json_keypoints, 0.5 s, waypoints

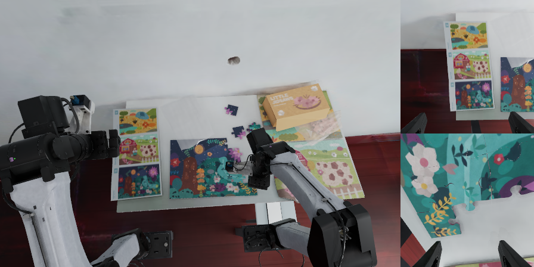R 206 -189 41, -4 -1 -100, 97 -23 -4, 65. L 274 279 295, 45 -1 -89, 0 -100 1, 95. Camera 52 23 828, 40 -2 -92, -6 -100 0
{"right": {"points": [211.2, -187.1, 161.1, 164.9, -178.9, 42.8, 247.9, -198.6, 39.7]}, "left": {"points": [220.3, 279.9, 401.8, 274.0, 221.6, 295.1, 274.1, 336.2, 294.0]}}

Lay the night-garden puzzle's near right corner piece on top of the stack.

{"right": {"points": [171.9, -183.5, 139.8, 127.2, -184.3, 20.5, 213.1, -184.8, 19.3]}, "left": {"points": [220.2, 279.9, 401.8, 273.9, 221.5, 295.1, 274.0, 336.1, 294.0]}}
